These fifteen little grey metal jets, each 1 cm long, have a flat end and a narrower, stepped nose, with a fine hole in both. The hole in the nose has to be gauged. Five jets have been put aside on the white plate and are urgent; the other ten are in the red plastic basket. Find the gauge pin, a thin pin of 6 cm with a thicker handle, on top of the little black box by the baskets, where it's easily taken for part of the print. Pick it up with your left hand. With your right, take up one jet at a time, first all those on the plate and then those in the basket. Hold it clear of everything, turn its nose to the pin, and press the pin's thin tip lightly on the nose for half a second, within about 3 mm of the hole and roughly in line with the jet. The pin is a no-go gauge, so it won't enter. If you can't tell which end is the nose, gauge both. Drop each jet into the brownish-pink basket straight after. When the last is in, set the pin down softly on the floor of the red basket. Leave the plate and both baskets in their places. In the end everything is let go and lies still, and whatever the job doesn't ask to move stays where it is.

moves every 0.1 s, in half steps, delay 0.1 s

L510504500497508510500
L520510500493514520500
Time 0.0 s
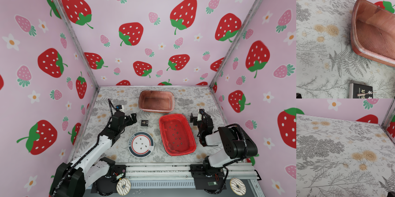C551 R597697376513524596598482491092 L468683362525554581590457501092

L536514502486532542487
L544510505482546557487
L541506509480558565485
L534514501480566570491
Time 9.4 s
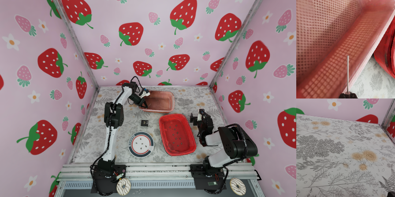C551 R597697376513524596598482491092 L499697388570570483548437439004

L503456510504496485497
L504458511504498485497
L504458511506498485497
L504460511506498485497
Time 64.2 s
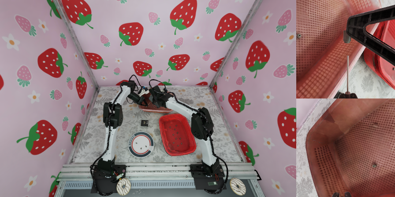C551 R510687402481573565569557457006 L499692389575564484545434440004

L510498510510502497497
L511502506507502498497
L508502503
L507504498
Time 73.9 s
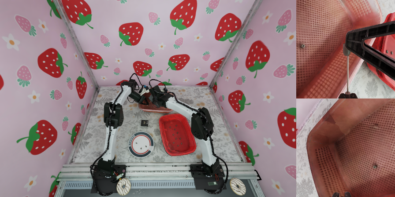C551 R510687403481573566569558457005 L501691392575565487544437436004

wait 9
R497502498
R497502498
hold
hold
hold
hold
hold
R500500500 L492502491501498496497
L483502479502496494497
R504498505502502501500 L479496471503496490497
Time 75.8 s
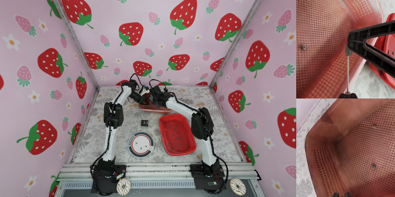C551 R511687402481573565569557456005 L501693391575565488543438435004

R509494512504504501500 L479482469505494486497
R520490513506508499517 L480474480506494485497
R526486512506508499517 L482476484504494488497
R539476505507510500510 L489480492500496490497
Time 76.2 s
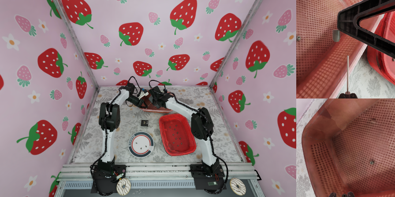C551 R510689401480575563570556456016 L499693387578562492542439433004

R550464498507510500500 L494486488495498494497
R542458474505504496500 L494488488491498496497
R533458457502496494500 L491490486490498497497
R514472425493480482500 L492490484490498497497
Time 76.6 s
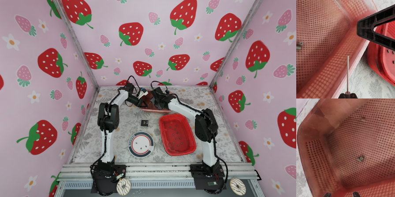C551 R514687396481576562571555456022 L499693388580560495540440431004

R496490399483464472500 L491492483488498499497
R469512366476446462500 L492492484488498499497
R457532345471434455500 L494494485490498500497
R464554332469428454500 L496494489493498500497
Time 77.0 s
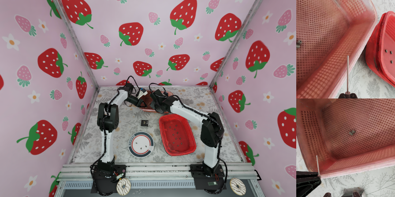C551 R511684379477582552584543468022 L498692387581559494540438432004

R474568329471424453500 L499498492
R487576332472422454500 L501500496
R492578338474420455500
R494572350474418458500
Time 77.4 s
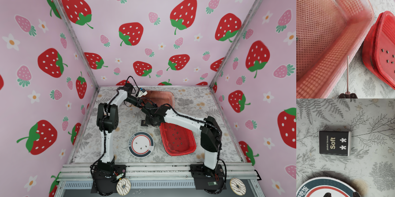C551 R503694350480594528598521502022 L498691386581558493540436434004

R492568358474418458500
R492562381476422459500
R493566397477426457500
R493548430481442465500
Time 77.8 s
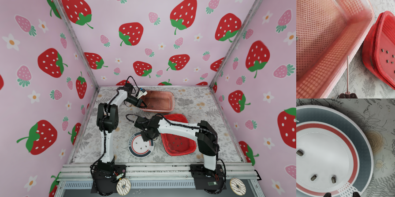C551 R498702326488599509590507542022 L498691386581558493540436434004

R496530452486454472500
R505518476491472478500
R509514492495484484500
R514516501496492485500
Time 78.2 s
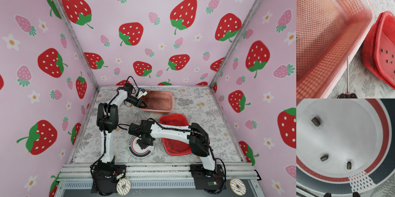C551 R495705317496600500578503562022 L498691386581558493540436435004

R514518505498498486500
R510518507498500489500
R508518509500500490500
R507518508500502490500
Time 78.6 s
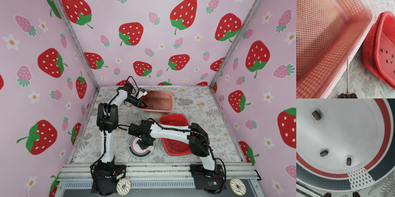C551 R496705316497600499577503564022 L498691386581558493540436435004

R507516508500502490500
R507510508502502494500
R507502508
R504498508
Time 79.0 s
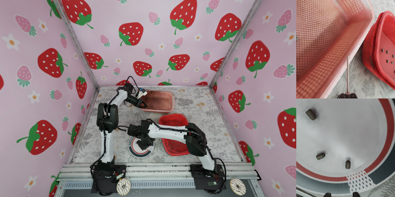C551 R497707316501600498576500564022 L498691386581558493540436435004

R504498505
R503498502
hold
hold
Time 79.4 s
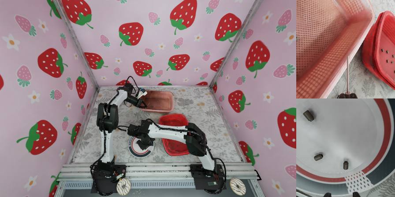C551 R497707317502600499576499564022 L498691386581558493540436435004

hold
R500518503499504502500
R498536506500508503500
R496548505500508503500
R492550507500510503500
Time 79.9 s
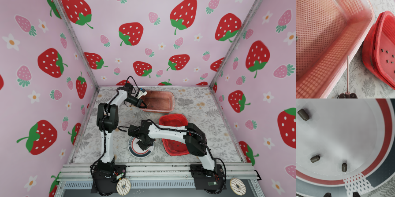C551 R498710316502600499577499564022 L498691386581558493540436435004

R488542509501508506500
R490538507500506503500
R494532505
R494524505
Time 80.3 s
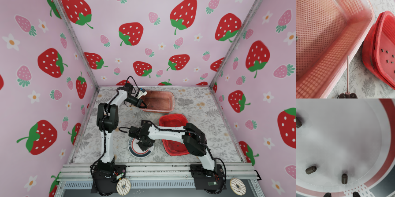C551 R497714317501600500578500562022 L498691386581558493540436435004

R498520503
R499520504
R500520503
R500520503
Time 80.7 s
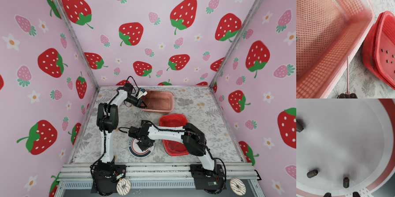C551 R496714317500600500578500562022 L498691386581558493540436435004

R502516501
R502510501
hold
hold
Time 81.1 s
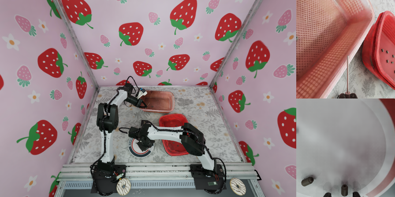C551 R497716317501600500579499561022 L498691386581558493540436435004

hold
R501504498
R501508498498500499500
R501508498
R501506498
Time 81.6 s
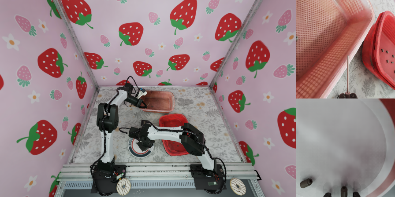C551 R497717318501600500579499561022 L498691386581558493540436435004

R501504498
hold
R501504498498500499484
R501504498498500499484
R503504500500500497493
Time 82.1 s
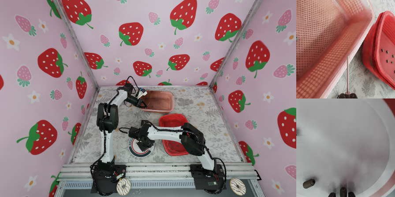C551 R496717317500600499579501561009 L498691386581558493540436435004

R506504499
R506504499
R504504501
R504504501500500497506
R504504501
R504502501
R504502501
R504502501
R504502501
R504502501
R504502501
R504486501
R504468501
R504434501500484497500
R500402503502472501500
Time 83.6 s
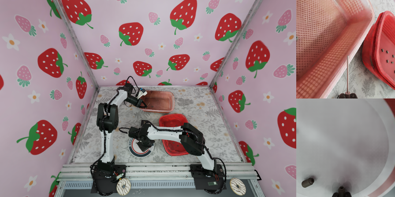C551 R497716317503600498579499561005 L498691386581558493540436435004

R500382520507452510500
R511380536511438516500
R532374567519434522500
R536358595529434532500
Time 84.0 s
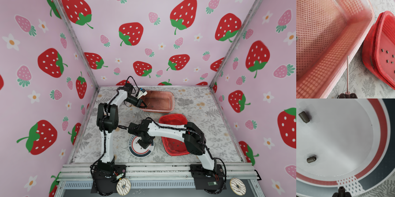C551 R499707321504600500566498575005 L498691386581558493540436435004

R545358612539434535500
R554372614546434532500
R556404611552434524500
R555426610555436520500
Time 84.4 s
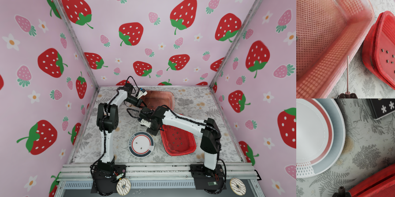C551 R510691338491599512546493589005 L498691386581558493540436435004

R549442618563436513500
R542446627568438509500
R523444651575438504500
R506442670577440501500
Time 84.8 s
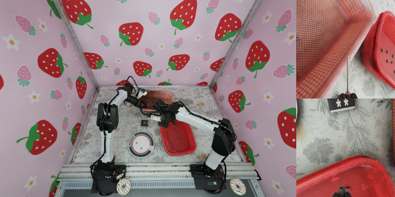C551 R523690354486595529522474594005 L498691386581558493540436435004

R481438687576436492500
R465446692573434483500
R440454681566430472500
R429446670563426467500
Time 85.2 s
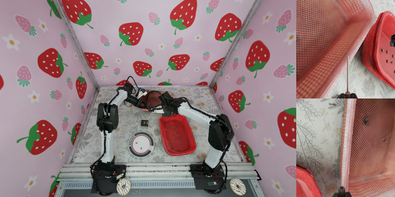C551 R526691379483586547493451587005 L498691386581558493540436435004

R421434633557420465500
R421430603552416462500
R426434557545418461500
R428440526540420460500
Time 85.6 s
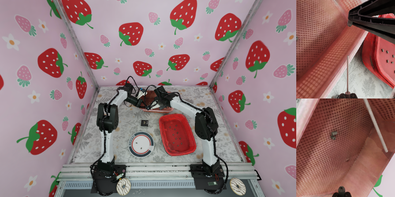C551 R518692398481581556453443567005 L498691386581558493540436435004

R434444500532434471500
R433444489526448482500
R441446488522464494500
R449446494519476502500
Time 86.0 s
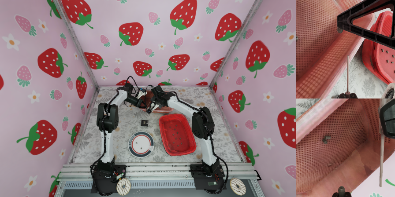C551 R512692398478580556427448545006 L498691386581558493540436435004

R462448501516486505500
R468448506516490509500
R470446507516492509500
R471446508514492511500
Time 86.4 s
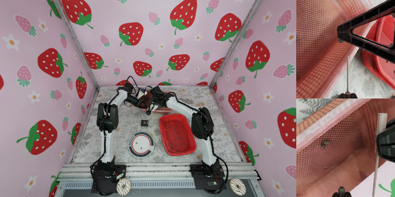C551 R510692397477580556424450541006 L498691386581558493540436435004

R471448508514492511500
R471446508514492511500
R472448507514494511500
R475454506512496511500
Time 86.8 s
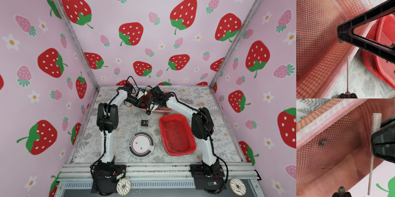C551 R509691397476579557423449538006 L498691386581558493540436435004

R485464504508498509500
R495472504505498506500
R500478503
R503480500
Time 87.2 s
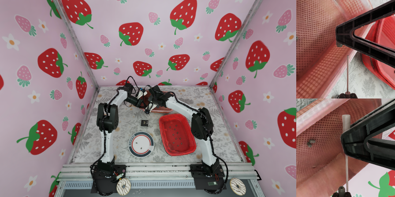C551 R507688398473576559424446535006 L498691386581558493540436435004

R504482501
R504488501
R504496501
R502504501
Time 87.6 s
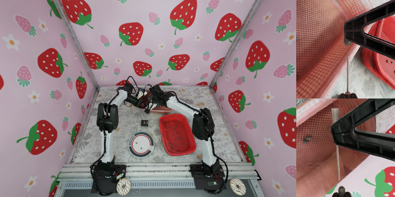C551 R506685398471575560425444534006 L498691386581558493540436435004

R503506500
R503506500
R503506500
R501506498
R501506498
R500506500
R500506500
R500506500
R500506500
R501506498 L503498502503502500497
R500506500 L505498504504502498497
R500506500 L505496506507502498497
R501504498 L506496509507502498497
R500504500 L505498506507502498497
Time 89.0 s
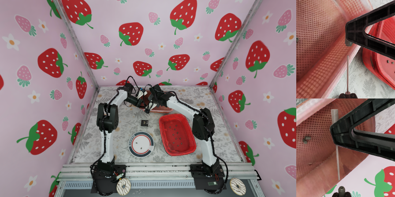C551 R506685398471575560425444534006 L498691386581558494540437434004

R500506500 L504498505
R500506500 L502498504
R500504500
R500504500
